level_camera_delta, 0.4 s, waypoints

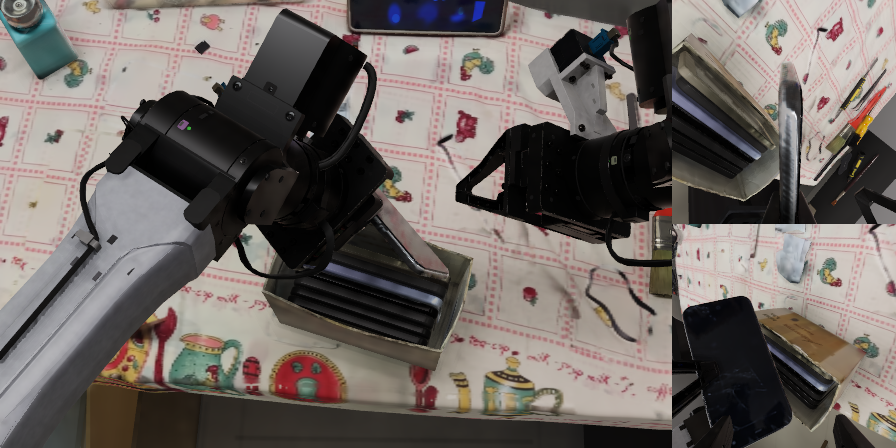R 94 668 268, -65 75 15, 76 66 1, 60. L -10 677 266, 41 89 19, 70 -44 56, 8. Camera 861, -5 94 35, 100 5 0

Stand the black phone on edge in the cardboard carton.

R507502500499505498499 L500509504480465523492
